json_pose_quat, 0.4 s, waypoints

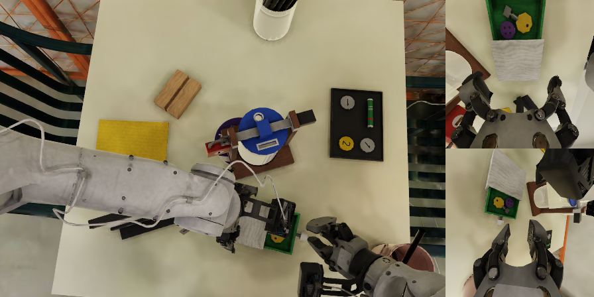R 246 -201 112, 46 59 -67, 80 5 59, 37. L 264 -51 67, -5 -26 -97, -98 19 0, 120. Camera 215 -20 915, 23 2 -97, 7 -100 0
{"right": {"position": [0.246, -0.201, 0.112], "rotation": [0.001, 0.557, 0.724, 0.408], "gripper": 0.037}, "left": {"position": [0.264, -0.051, 0.067], "rotation": [0.101, 0.631, -0.765, 0.085], "gripper": 0.120}}

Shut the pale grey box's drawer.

{"right": {"position": [0.222, -0.192, 0.076], "rotation": [0.081, 0.610, 0.671, 0.414], "gripper": 0.038}, "left": {"rotation": [0.101, 0.632, -0.763, 0.085]}}
